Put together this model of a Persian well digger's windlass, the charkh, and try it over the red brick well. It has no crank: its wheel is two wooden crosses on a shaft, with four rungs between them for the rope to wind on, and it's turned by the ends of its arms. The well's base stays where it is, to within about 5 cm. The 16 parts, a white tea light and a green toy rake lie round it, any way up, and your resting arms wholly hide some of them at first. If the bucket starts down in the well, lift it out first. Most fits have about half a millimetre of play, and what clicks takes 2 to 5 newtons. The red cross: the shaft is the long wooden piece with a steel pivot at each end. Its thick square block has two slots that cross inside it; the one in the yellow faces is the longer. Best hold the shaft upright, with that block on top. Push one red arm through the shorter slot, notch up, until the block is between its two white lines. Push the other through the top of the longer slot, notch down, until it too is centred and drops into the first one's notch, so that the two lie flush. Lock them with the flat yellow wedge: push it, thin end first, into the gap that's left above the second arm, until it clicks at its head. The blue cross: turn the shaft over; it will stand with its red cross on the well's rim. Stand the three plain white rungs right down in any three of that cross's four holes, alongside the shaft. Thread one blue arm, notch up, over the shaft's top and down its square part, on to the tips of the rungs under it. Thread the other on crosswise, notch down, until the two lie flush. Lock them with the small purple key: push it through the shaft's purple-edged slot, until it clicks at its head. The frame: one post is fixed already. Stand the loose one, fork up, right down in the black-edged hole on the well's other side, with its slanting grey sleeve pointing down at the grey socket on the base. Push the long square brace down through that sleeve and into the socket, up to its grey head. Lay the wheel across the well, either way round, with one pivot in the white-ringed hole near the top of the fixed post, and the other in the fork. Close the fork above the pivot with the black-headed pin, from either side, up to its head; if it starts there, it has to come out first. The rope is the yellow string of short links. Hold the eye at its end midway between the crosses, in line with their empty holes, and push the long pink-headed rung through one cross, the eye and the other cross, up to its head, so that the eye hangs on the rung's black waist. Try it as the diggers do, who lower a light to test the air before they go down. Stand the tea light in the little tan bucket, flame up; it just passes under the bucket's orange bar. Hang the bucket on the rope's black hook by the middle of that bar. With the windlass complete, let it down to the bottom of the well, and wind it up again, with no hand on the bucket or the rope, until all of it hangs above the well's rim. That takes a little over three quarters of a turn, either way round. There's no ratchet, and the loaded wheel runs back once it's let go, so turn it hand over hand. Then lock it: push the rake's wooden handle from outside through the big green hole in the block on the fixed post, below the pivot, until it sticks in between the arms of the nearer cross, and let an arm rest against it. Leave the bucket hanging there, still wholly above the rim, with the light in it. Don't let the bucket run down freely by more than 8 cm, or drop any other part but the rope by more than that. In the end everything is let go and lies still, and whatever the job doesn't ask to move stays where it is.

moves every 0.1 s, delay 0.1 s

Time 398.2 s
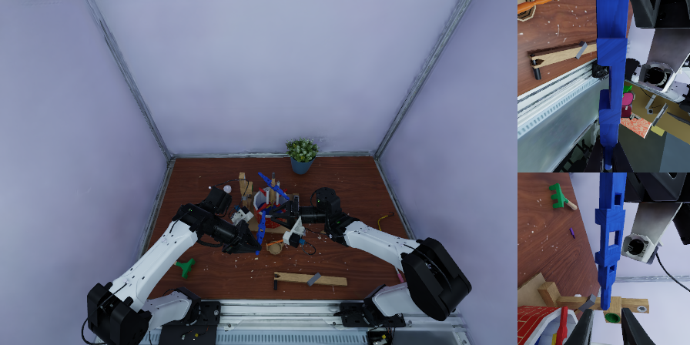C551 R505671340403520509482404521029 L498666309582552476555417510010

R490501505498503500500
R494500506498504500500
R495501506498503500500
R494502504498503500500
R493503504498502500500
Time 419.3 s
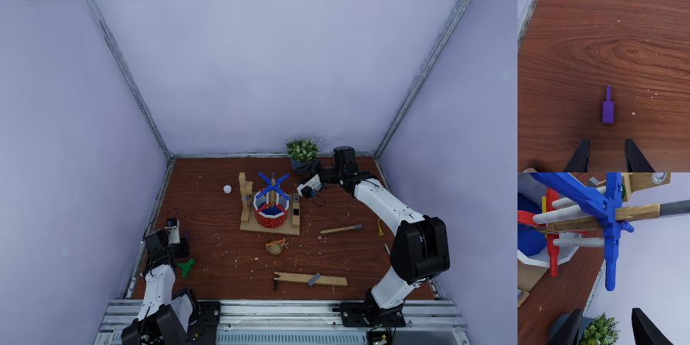C551 R533668382420545539468412535048 L418715337494575566599499511035

R501508502508489512500 L500497509506502502500
R503509501509488514500 L502500506504502501500
R504509500509488515500 L503503503
R502506498510487515500 L504504501
R501503497511486515500 L503503500
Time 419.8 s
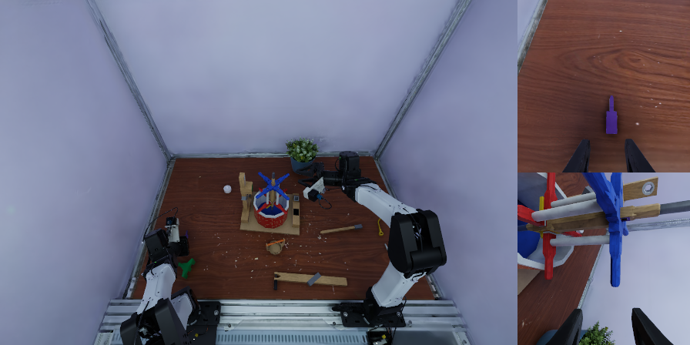C551 R534670383410529533478406525048 L417715339492571569599500511035

R501501496512485515500 L502501501
R502501495512485515500
R501500494512484513500
R499499493513484512500
R497498494512486509500
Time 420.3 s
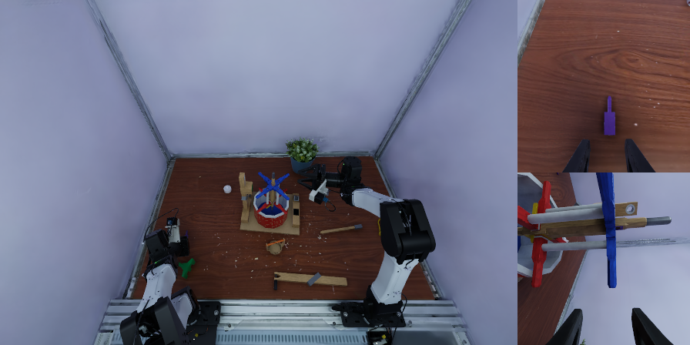C551 R535671383402509519493401510048 L418715340493571570600500510035

R497498495510488506500
R499496496507493504500
R500495499506496502500
R501498500503499501500
R501502502
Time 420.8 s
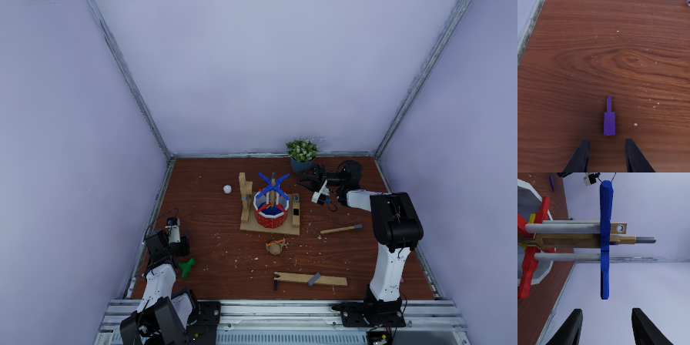C551 R534669381400500506499400500048 L418715340493571570600500510035

R501505503
R501505504
R501506504
R501505504
R501503503
